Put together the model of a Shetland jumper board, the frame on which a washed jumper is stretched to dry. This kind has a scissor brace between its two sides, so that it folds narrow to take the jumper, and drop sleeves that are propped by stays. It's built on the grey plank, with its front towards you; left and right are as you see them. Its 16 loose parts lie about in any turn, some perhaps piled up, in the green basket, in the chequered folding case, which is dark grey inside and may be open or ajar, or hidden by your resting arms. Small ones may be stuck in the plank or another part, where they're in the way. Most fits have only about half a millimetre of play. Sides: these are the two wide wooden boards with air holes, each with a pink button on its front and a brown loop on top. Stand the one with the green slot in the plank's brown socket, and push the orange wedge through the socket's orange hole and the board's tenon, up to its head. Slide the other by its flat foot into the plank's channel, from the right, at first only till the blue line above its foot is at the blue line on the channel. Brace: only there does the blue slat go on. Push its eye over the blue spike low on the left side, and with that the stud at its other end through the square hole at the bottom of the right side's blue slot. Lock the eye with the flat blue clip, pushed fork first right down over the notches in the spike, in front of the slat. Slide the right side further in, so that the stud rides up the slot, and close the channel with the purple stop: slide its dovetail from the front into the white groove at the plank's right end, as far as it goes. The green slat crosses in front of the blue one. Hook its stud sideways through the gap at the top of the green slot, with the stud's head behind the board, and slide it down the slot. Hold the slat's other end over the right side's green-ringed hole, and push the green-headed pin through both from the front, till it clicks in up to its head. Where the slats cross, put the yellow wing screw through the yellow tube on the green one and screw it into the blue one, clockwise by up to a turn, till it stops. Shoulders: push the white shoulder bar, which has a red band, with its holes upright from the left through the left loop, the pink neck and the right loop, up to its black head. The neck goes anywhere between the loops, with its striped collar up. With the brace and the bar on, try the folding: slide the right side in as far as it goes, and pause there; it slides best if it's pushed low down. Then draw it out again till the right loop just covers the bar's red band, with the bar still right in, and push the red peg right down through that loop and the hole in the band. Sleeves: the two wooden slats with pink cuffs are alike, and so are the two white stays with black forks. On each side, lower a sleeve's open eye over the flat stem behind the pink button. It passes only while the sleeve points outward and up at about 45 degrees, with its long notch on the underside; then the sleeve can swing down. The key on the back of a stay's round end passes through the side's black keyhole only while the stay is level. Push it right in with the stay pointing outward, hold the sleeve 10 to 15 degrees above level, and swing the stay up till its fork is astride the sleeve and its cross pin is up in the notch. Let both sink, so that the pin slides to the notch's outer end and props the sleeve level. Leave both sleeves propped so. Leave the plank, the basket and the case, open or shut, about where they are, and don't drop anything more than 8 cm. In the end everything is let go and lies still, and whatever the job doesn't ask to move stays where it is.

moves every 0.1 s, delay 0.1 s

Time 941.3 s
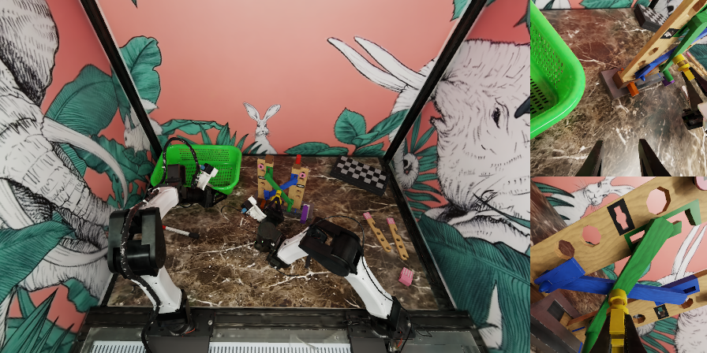C550 R512686379528496596547414482010 L461686379575554538564456436032

R499500502519497570500
R500500503520497575500
R500500503521497577500
R500500503521497578500
